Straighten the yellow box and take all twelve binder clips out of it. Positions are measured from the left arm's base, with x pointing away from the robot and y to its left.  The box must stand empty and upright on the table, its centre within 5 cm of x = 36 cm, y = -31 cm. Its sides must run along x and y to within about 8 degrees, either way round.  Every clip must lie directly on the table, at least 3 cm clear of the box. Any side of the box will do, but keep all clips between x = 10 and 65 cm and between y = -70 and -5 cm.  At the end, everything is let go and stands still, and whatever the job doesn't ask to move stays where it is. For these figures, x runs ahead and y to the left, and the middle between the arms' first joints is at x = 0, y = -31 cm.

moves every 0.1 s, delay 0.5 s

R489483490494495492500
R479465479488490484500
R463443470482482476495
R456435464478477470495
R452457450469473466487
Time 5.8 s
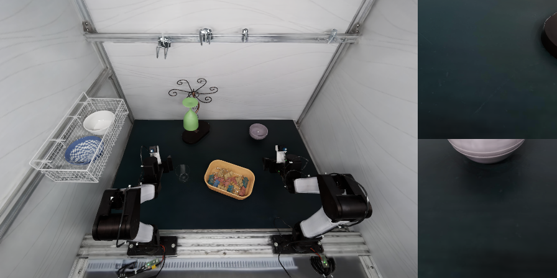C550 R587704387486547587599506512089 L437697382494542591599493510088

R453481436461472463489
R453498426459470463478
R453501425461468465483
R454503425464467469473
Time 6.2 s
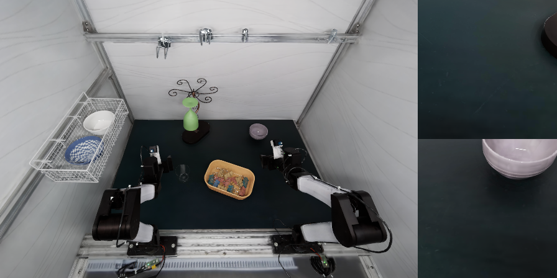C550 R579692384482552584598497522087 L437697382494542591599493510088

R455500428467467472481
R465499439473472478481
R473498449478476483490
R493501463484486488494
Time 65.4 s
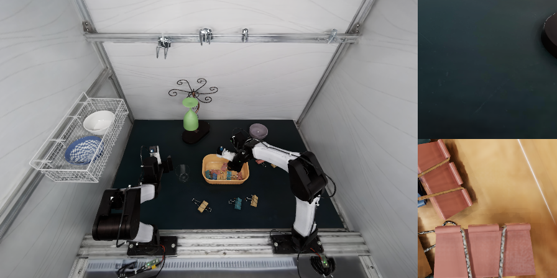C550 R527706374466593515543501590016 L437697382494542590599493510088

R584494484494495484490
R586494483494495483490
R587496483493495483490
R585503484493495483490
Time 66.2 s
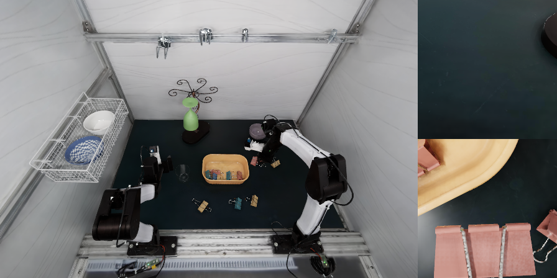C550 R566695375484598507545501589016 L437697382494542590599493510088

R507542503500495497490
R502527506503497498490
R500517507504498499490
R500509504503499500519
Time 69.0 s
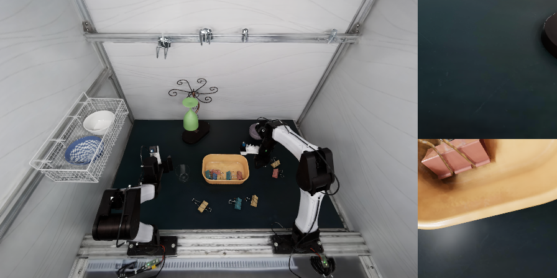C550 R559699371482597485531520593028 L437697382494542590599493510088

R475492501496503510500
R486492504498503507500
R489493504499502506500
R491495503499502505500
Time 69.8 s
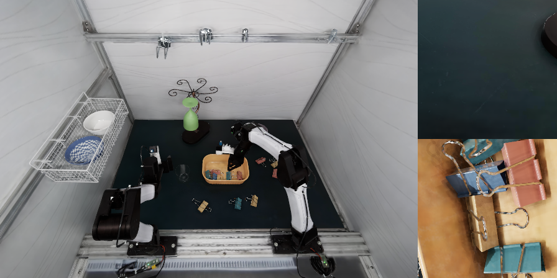C550 R526700368459587472523539589027 L437697382494542590599493510088

hold
hold
hold
hold
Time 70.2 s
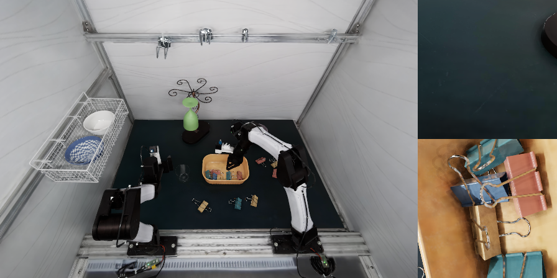C550 R525699369456585472523541588027 L437697382494542590599493510088

R493512498500501499495
R484524495500501499495
R482532491499501499495
R481536487
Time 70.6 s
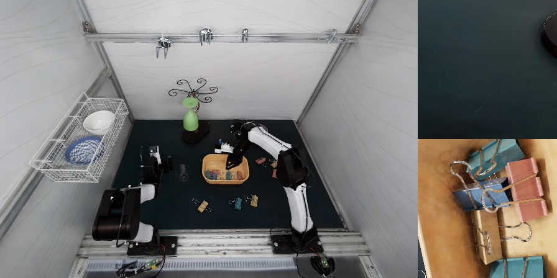C550 R524699369455585472523542588027 L437697382494542590599493510088

R486528489
R491519494
R496511497
R499507497
R499505496500500499495
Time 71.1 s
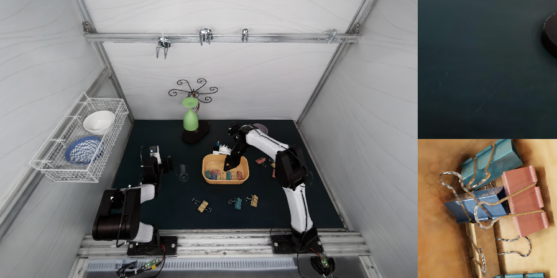C550 R521704368455585472524542588021 L437697382494542590599493510088

R499504495500500499495
R499504495500499499495
R500504494500499499495
R500503494500499499495
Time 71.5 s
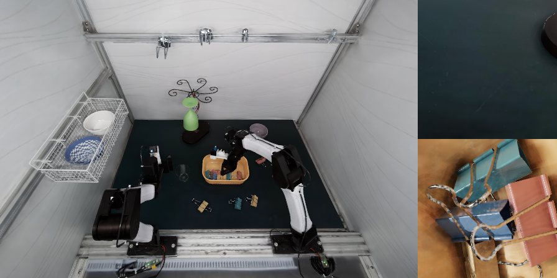C550 R518710366454585472524542587021 L437697382494542590599493510088

R500503494500499499495
R501502495500499499495
R501501496500499499495
R501500499501500499495
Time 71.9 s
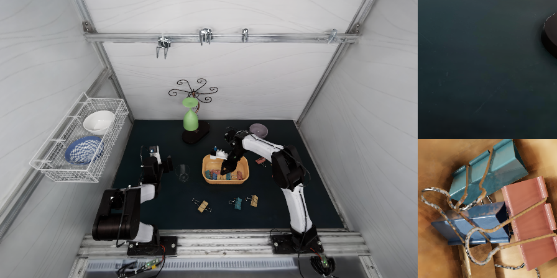C550 R518710366454585473525542587015 L437697382494542590599493510088

hold
R502501501
R503503503503500498500
R503503504503500498500
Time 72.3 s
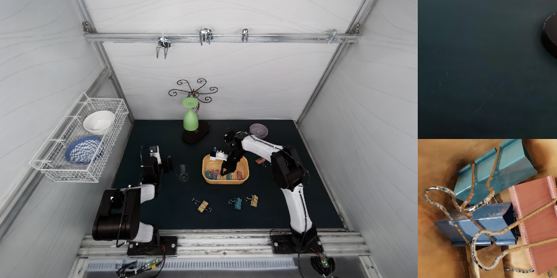C550 R518711365454584472524543587006 L437697382494542590599493510088

R503504504502500497508
R503504504502500497500
R503503504502500497500
R505489502502500497490
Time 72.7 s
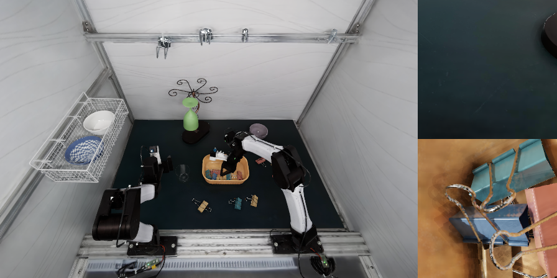C550 R517710364453583470523545586003 L437697382494542590599493510088

R507474500502500498498
R509446500
R510420498
R532421491499500504500
R556434482498500506500
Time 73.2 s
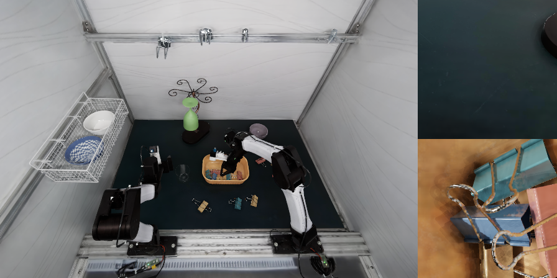C550 R517710364453583470523544587003 L437697382494542590599493510088

R580461472495500506500
R585480472494498506500
R581490472496496507500
R577491473498494509500
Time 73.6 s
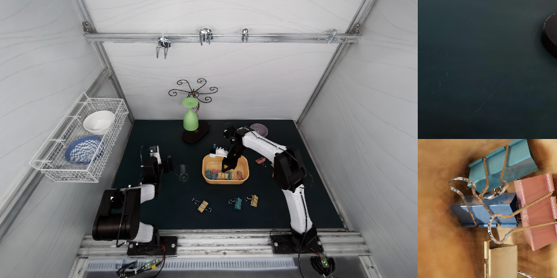C550 R519701367459588476526537590002 L437697382494542590599493510088

R576488472500494510500
R576486473501494511500
R574491473501494511500
R571496473499493511500
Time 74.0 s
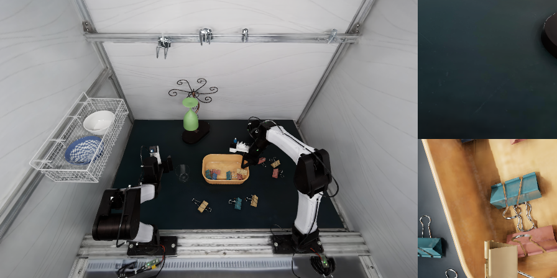C550 R546691364459588478530536588002 L437697382494542590599493510088

R551516476494493511500
R532534481489493512500
R508541484486494512500
R494537488488496511500
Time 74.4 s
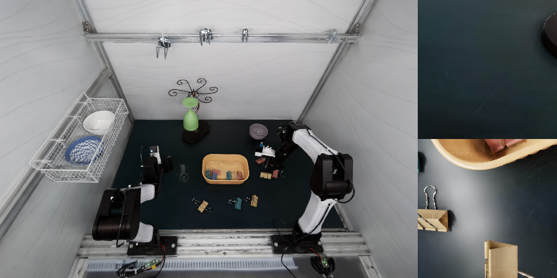C550 R572693360458588479531536588002 L437697382494542590599493510088

R490520492493499510500
R489509494496501509500
R488501494497502509516
R488500493497502509516
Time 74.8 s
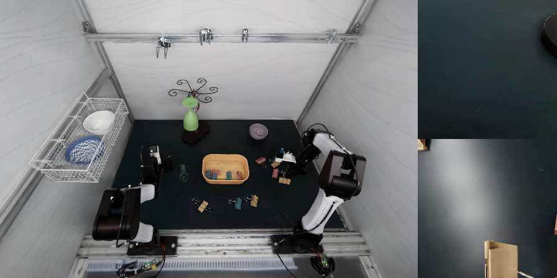C550 R597702355457586474528540587002 L437697382494542590599493510088

R488499494497502509512
R488495495497502509500
R487493496496503509500
R487493495496503510500
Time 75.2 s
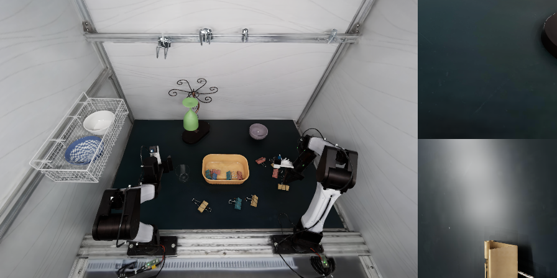C550 R598711353457584466524546585003 L437697382494542590599493510088

R487493494496503510500
R487492495496503509500
R487491496497503508500
R489492497497503507500
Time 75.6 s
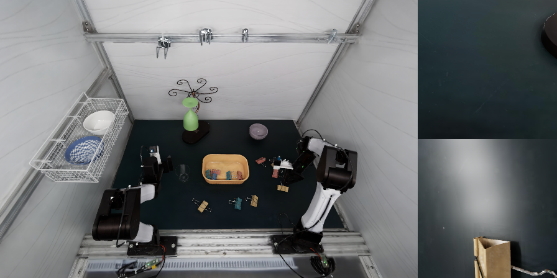C550 R598712353458584467524546586016 L437697382494542590599493510088

R492494499498502505500
R496497500499501503500
R498498501
R500499502
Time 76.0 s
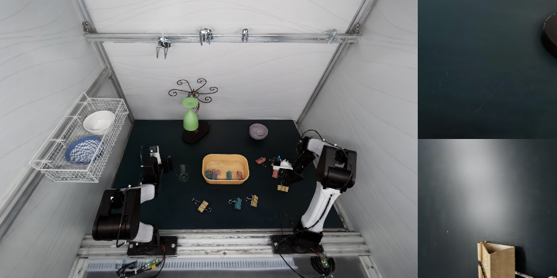C550 R597712352455582465522548585016 L437697382494542590599493510088

R501500503
R502500502
R502500502
hold
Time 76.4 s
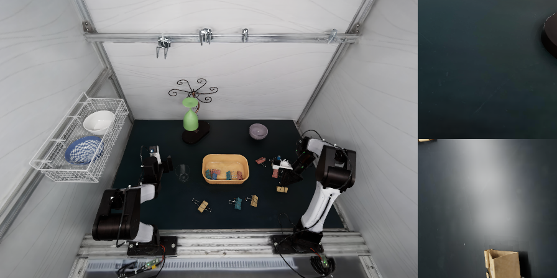C550 R594711351450579464521551583016 L437697382494542590599493510088

hold
R507481503504500499500
R512462504507500499500
R490450508516497494508
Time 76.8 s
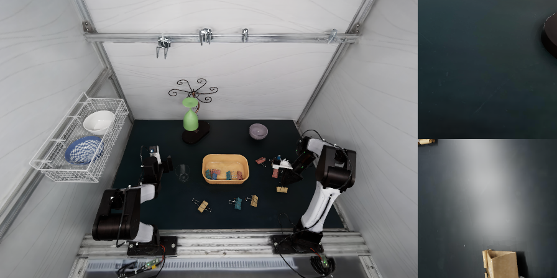C550 R594711351450579464521551583016 L437697382494542590599493510088

R465444509524494489508
R435461514524490484509
R420485520520489481506
R421509526516492479508
R426519531516496477506
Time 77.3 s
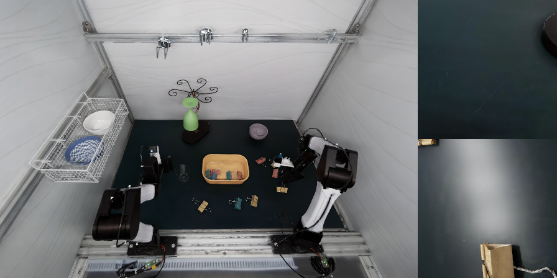C550 R595708352450579466521550584016 L437697382494542590599493510088

R428516536518498477508
R428513540520498477505
R442510536518500480505
R456508530516501483500
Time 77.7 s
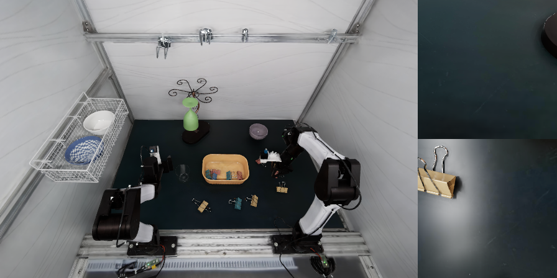C550 R577692355463590479511526596028 L437697382494542590599493510088

R480504522512504489500
R498501518509506493500
R506499513507506496500
R504499511506504498500
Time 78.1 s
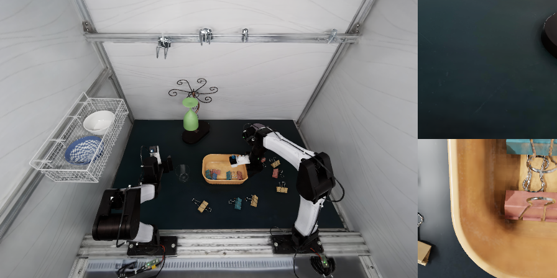C550 R546698360489598486498513599038 L437697382494542590599493510088

R502499511505504499500
R502499510505503499500
R501499509505503500500
R499499508504502501500
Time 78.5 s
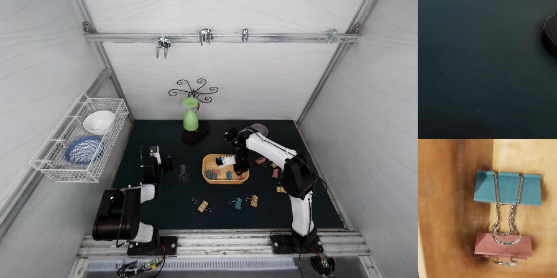C550 R537700364499600494497506600040 L437697382494542590599493510088

R498499506503501501500
R499499503
R499499501
hold
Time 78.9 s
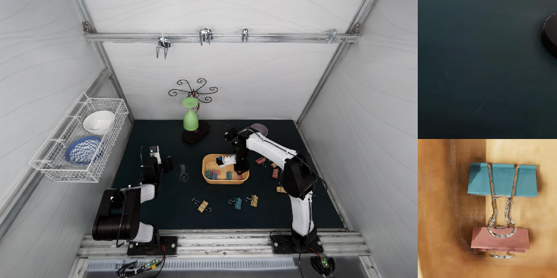C550 R539700365502600496499504600040 L437697382494542590599493510088

hold
hold
hold
hold
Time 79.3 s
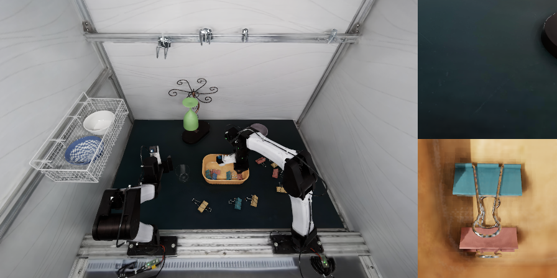C550 R538700367501600499501501600040 L437697382494542590599493510088

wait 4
R494500499500501507500
R487502500499501513500
R483506500499502515500
R480507503500502516500
R480515504501501513500
R481520505501501510500
R484521505501501508500
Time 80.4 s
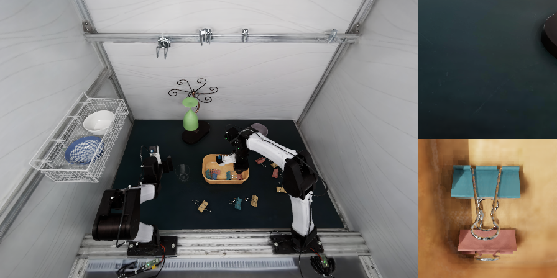C550 R538701366500600499501501600040 L437697382494542590599493510088

R486523504501501506500
R489521501500500504500
R492518500
R493514500
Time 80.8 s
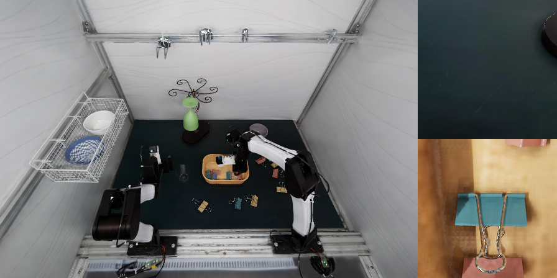C550 R535705366489599497502503600040 L437697382494542590599493510088

R495512499
R495512498498500501495
R496511497497500501495
R496511497497500501495
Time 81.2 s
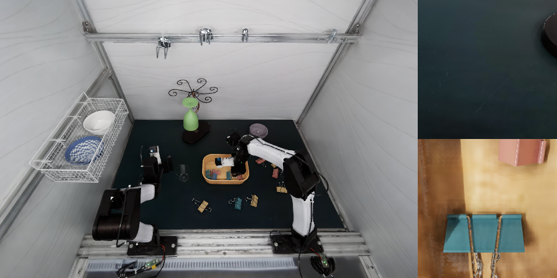C550 R533709367485599500503501600040 L437697382494542590599493510088

R496511497497500501495
R496510497497500501495
R496510496497500501495
R496510496497500501495
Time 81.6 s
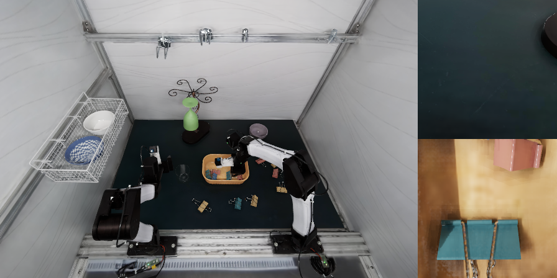C550 R533710368484599501503499600037 L437697382494542590599493510088

R497510497497500500495
R498508497498500500495
R498504498499500500495
R498500499500500500495
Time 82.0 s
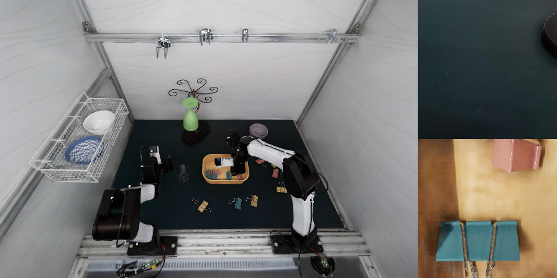C550 R533710368484599501503499600031 L437697382494542590599493510088

R498499500500500500495
R499499500500500500495
R500499501500500500495
R500499501501500500495
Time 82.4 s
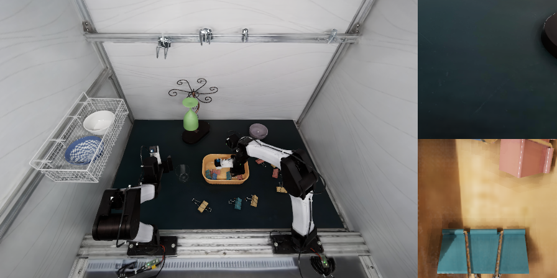C550 R532713367484599499503502600024 L437697382494542590599493510088

R500499501501500500495
R500499501500500500495
R500499501500500500508
hold
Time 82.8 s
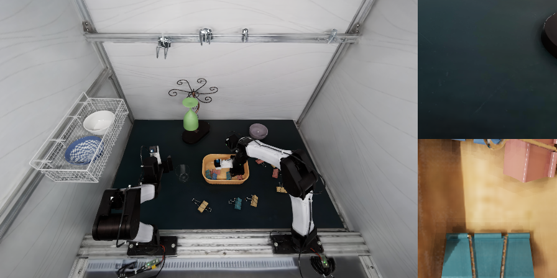C550 R532713366484599498503502600018 L437697382494542590599493510088

hold
R497496501501500510490
R495494501501500519490
R487486498501500537490
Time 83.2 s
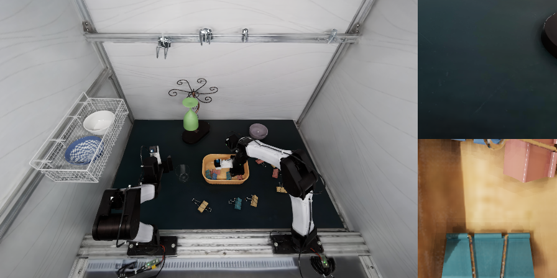C550 R532713366484599498503502600017 L437697382494542590599493510088

R479479498502499550490
R473465498502497542490
R467451497503495530490
R481433499503494515490
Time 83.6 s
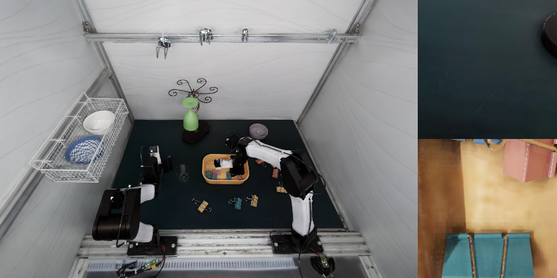C550 R532713366482598499504502600017 L437697382494542590599493510088

R501418502505496507490
R535433507504497496490
R565462505502498487490
R588494500498498479490
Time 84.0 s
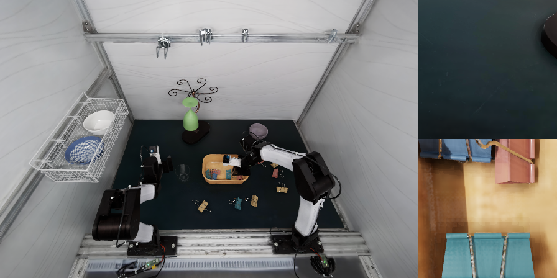C550 R532710366450587499508505600017 L437697382494542590599493510088

R598510496496498473490
R596514496497496472490
R592517499499494473490
R573536500499494478490
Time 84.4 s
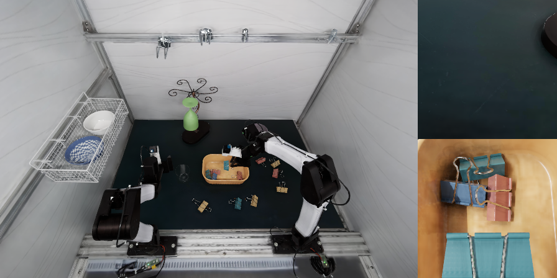C550 R531691370444583502504500600017 L437697382494542590599493510088

R555553500498494482490
R532557496498494488490
R517549498500495492490
R509531501503496496490
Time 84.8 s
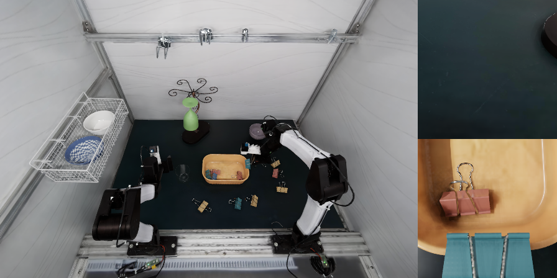C550 R559693372464593501508502600017 L437697382494542590599493510088

R506519503505497497490
R505511502504498498518
R505507499502498498518
R505503498501498498514
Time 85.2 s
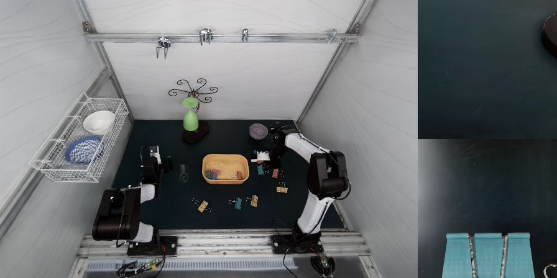C550 R575708371478598495506506600017 L437697382494542590599493510088

R505503497
R505503496
R505503495
R505503495
